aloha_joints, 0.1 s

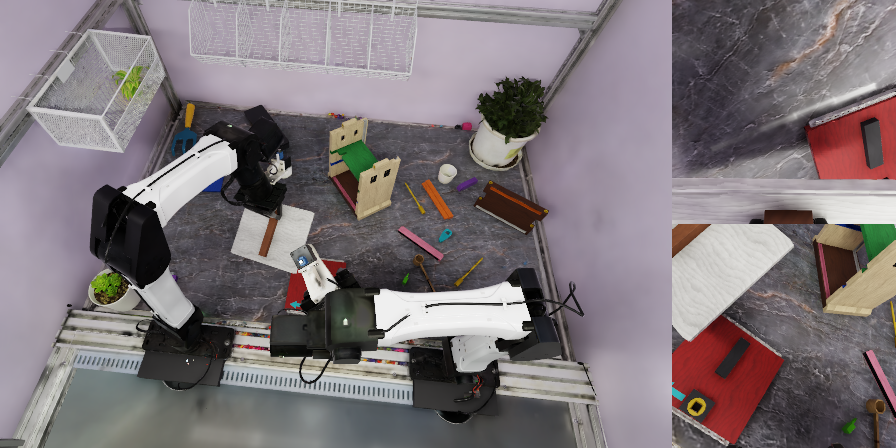R joints 98 89 83 -81 50 56, 92 -15 242, 75 13 -65, 46 -81 37, 36. L joints -24 96 83 -73 12 -7, 276 143 152, -4 -23 -97, -30 -93 23, 17. Camera -160 -30 888, 50 3 -87, 10 -100 2
[-0.417, 1.677, 1.451, -1.280, 0.211, -0.115, 0.20, 1.706, 1.551, 1.454, -1.412, 0.870, 0.971, 0.40]

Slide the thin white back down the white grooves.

[-0.499, 1.639, 1.499, -1.285, 0.355, -0.436, 0.00, 1.714, 1.584, 1.467, -1.457, 0.873, 0.999, 0.41]
